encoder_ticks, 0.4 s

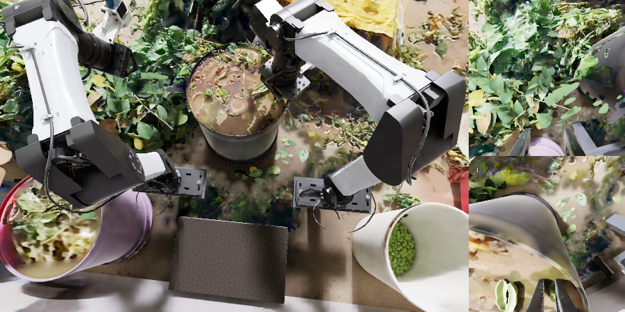R joints 38 93 78 -75 0 82, 224 -57 330, -1 0 -100, -70 -72 1, 13. L joints 29 74 71 -71 15 43, 248 318 389, 35 -10 -93, -27 -96 0, 36. Camera -83 -1 923, 23 7 -97, 9 -99 -5
2476,3108,2934,1189,2048,2977,13,2384,2895,2858,1236,2220,2532,36

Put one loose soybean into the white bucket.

2476,3105,2932,1189,2048,2983,3,2384,2895,2858,1236,2220,2532,36
